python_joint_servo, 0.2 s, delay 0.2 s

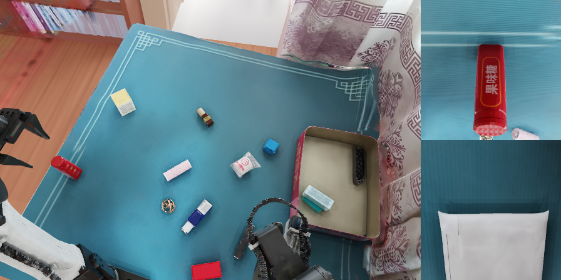R joints 46 69 28 -42 9 49, 145 -118 19, 20 -1 -98, -7 -100 0, 49. L joints 55 113 97 -92 13 -34, 204 456 131, 2 -37 -93, 100 2 1, 67. Camera 94 18 699, 40 13 -91, 30 -95 0
right.servo_j([0.798, 1.201, 0.488, -0.727, 0.156, 0.861])
right.gripper.move(0.049)
left.servo_j([0.961, 1.970, 1.686, -1.598, 0.229, -0.591])
left.gripper.move(0.067)

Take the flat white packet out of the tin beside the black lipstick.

right.servo_j([0.798, 1.205, 0.488, -0.725, 0.156, 0.861])
right.gripper.move(0.046)
left.gripper.move(0.068)
